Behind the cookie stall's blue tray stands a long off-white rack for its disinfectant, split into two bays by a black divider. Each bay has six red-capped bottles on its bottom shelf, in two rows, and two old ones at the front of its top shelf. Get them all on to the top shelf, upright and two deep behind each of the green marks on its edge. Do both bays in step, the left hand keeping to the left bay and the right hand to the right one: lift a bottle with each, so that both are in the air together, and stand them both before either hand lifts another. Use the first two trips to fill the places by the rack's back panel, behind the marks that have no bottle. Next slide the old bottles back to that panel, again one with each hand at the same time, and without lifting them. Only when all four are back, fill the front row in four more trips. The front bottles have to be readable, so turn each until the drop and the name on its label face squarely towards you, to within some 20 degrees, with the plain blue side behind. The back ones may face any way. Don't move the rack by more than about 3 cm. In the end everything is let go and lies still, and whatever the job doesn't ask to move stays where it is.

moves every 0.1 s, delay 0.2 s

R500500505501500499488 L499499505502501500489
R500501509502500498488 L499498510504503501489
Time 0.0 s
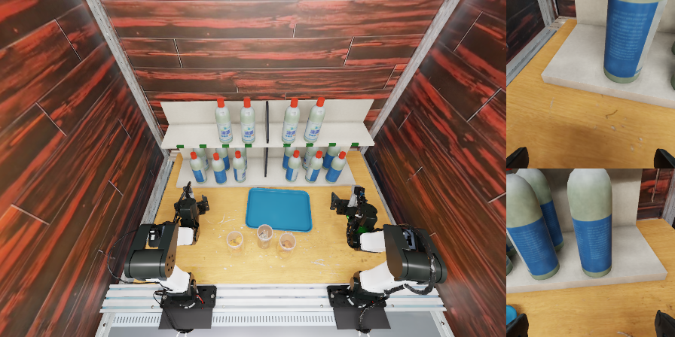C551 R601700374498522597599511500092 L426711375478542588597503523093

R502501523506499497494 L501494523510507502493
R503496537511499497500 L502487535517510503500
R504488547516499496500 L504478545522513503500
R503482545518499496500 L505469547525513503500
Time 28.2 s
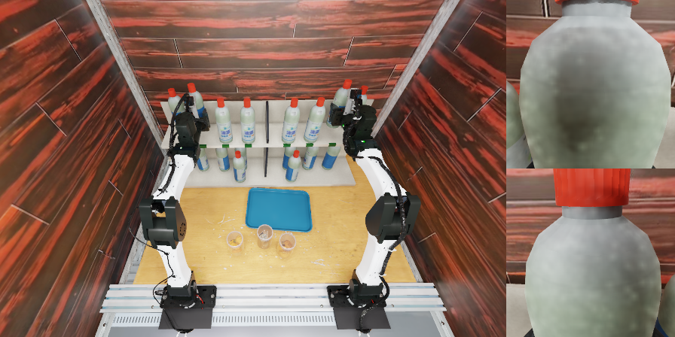C551 R588624438490497599600501510058 L441630437501499600600501499058

R497539521493500500490 L500535521494500501490
R499539514494500500490 L500536514495500501490
R499533509495500500490 L500531509496500501490
R499530507496501500490 L501528508497500501490
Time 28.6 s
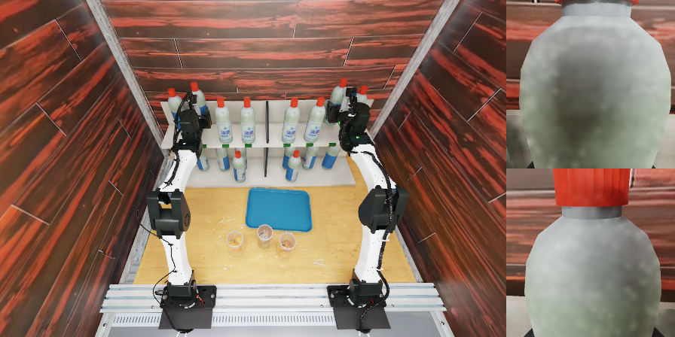C551 R588630445490498600600502510058 L441635443501501600600501499058

R499529507496501500490 L501527508497500501490
R499527507497500500490 L501525508
R498525506497500500515 L501524508497501501516
R498524506497500500515 L501525508497501501516
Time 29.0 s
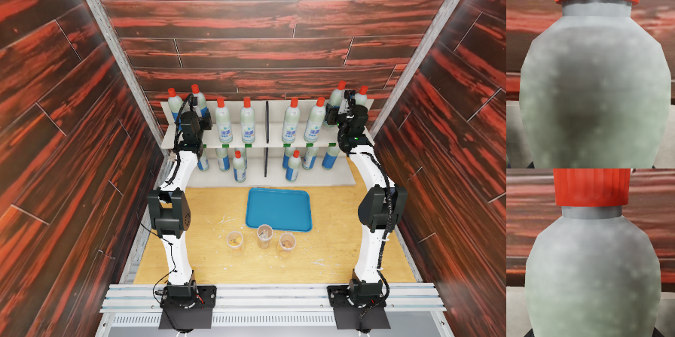C551 R588632445490499600600502510058 L441636443501501600600501499058

R499524506496500500512 L502527508496501501513
R498541507489500500500 L502543509489500501500
R500551502484500500500 L502552503484500501500
R501555496482501500500 L502557498482500501500
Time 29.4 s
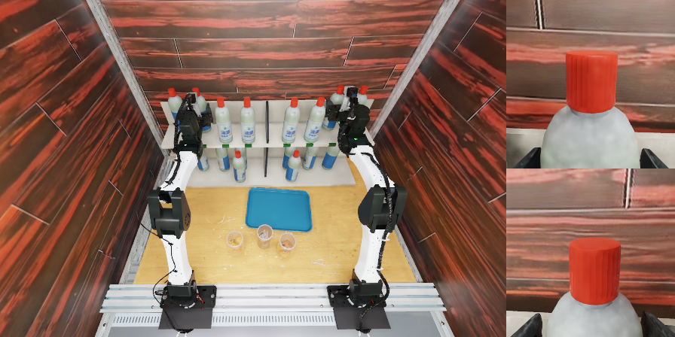C551 R588624445490485598600501510073 L441627443501487599600501499073

R503555482482501500500 L504560484481501501500
R506549470483501500500 L505561474480501501500
R507543470485501500500 L506561476480501501500
R505540468487500500500 L508561475481501501500
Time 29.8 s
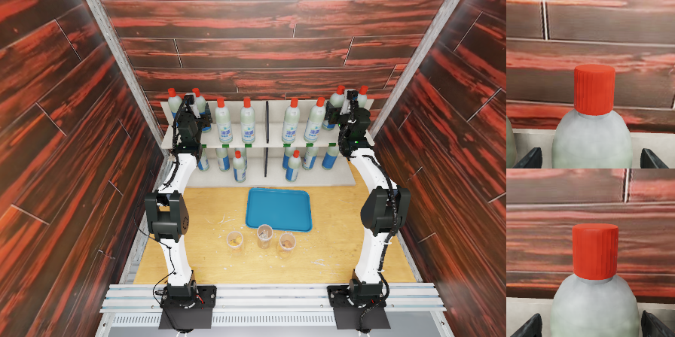C551 R588628439490489599600501510073 L441627436501487599600501499073

R502546468486500500500 L510565474481501502500
R503554481484500500500 L510572486479501502500
R503556482484500500500 L512571487479502502500
R496558480484500500508 L515570486480501502508
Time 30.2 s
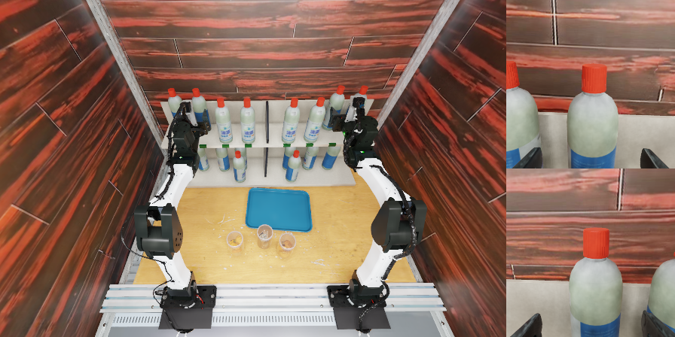C551 R588625426490487599600501510073 L442625423502485599600501498073

R495561485482500500508 L513574491478501502508
R489556482483500500500 L516570488479500502505
R484554478484499500500 L516569484480499502500
R486558484483499499500 L513573490478499502500
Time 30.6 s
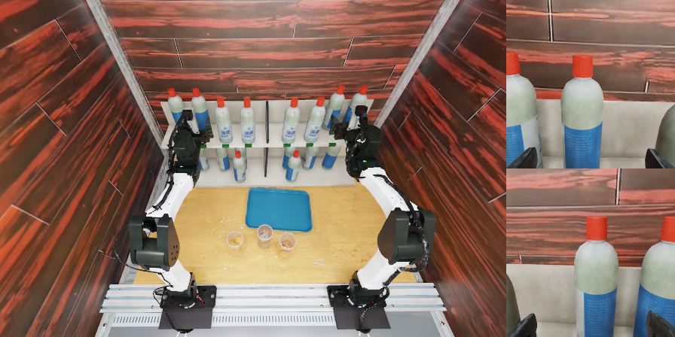C551 R588626418490486599599501510080 L445625416504484599600500496080

R492554494483500499500 L509569500479499502500
R488555496484502499500 L517569503479498503500
R489560499482503499500 L516573506477498503500
R491560501482502499500 L515574507477499503500
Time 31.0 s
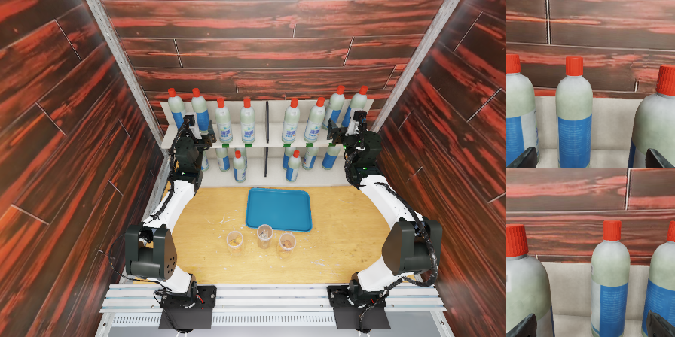C551 R584626412488485598599501512080 L448625410503483598600500497080

R488557498483503499500 L517572503478499504500
R493557499482503499500 L513572504478498504500
R494557500482503498500 L512571506477499504500
R494556501482503498500 L513569506478499505500
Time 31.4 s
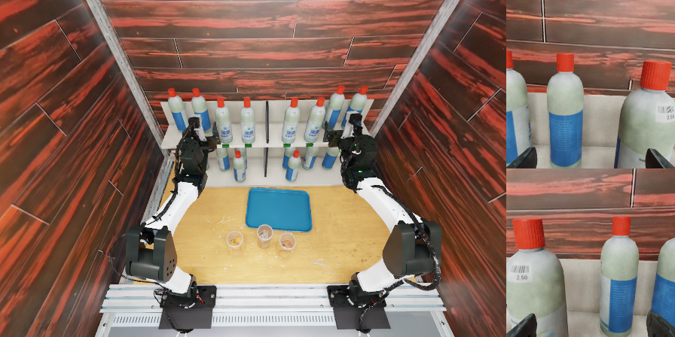C551 R579628409488485598599502513080 L454627408503483599600499496080

R488559503482503498500 L518571509478498505500
R487560504482502498500 L518571509478499505500
R492559505482502498500 L513571511478499505500
R500558507482503497500 L505572513477498506500
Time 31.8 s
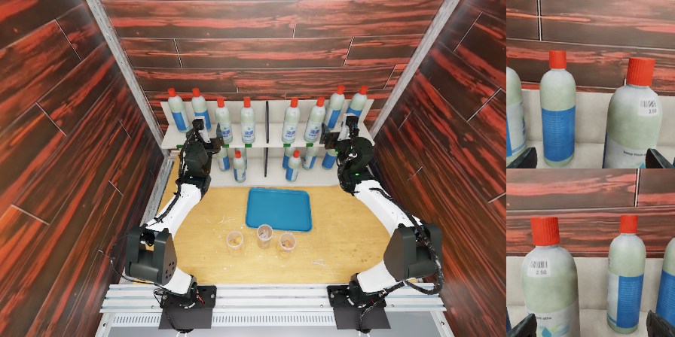C551 R575628408488484598599502513080 L458627407504483598600498496080

R503558507481503497500 L503573513477498506500
R502558507481502497500 L504573513477499506500
R501558507481502497500 L505573513477499506500
R493556507482502497500 L513570514478500506500
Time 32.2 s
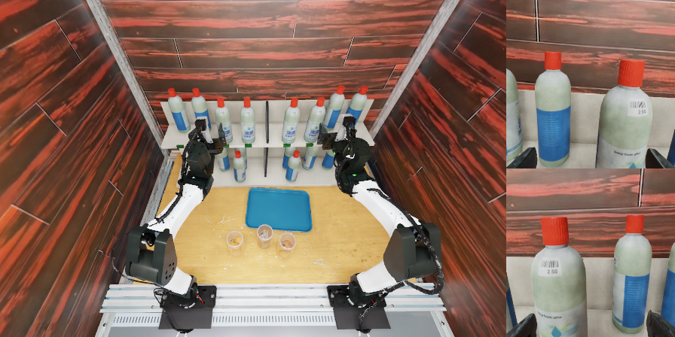C551 R575629408489485598599502512080 L458627407502483599600497497080

R486548507485502497500 L519561513480500505500
R483538506488501498500 L519544508485500504500
R485532507490501498500 L514529505489499503500
R490529508490501498500 L509522505491499503500
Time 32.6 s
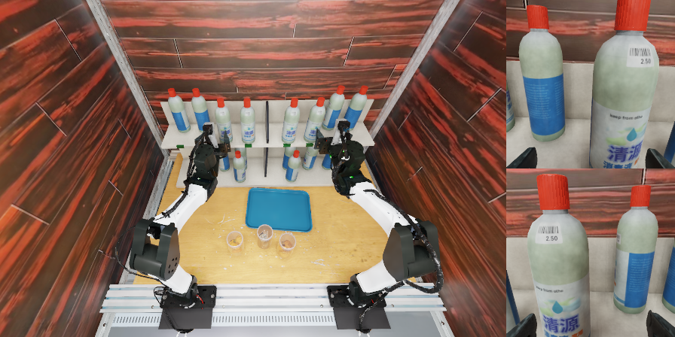C551 R571636408489492599599502511080 L463640409503495600600500497080

R492527508491501498500 L508521506491499503500
R491525508492501498500 L508518507492499503500
R491521508493500498500 L509515507493499503500
R491519508493500498500 L509514507493500503500
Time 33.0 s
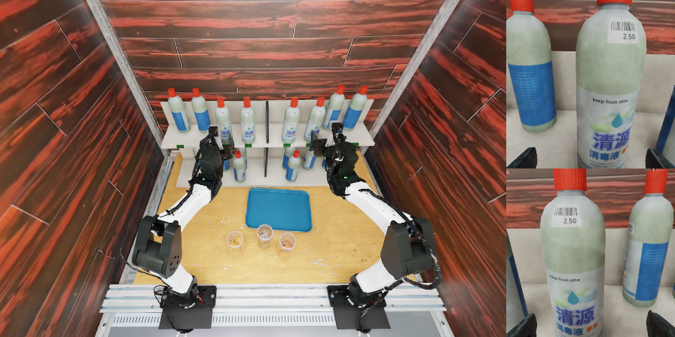C551 R569639409490494599599502510080 L465643410502497600600500498080

R491517508494500498500 L508514507493500503500
R493514507494500498500 L506514506493500503500
R495511506495500499500 L504513504493500503500
R497510506495500499500 L503513503493500503500
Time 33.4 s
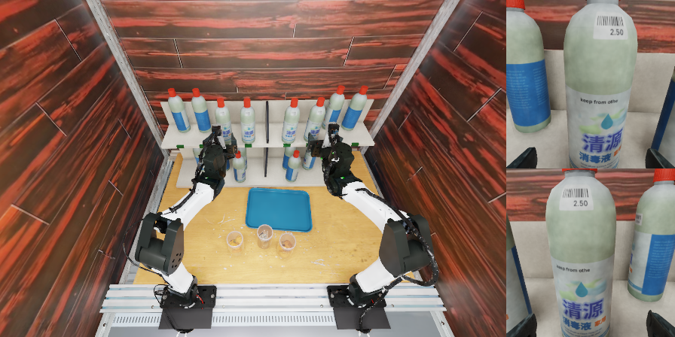C551 R567641409490496599599502510080 L467643411502497600600500498080

R497511506495500499500 L503513503493500503500
R497511506495500498500 L503513503493500503500
R497511506495500498500 L503513503493500503500
R497511504495500498500 L502513503493500503500
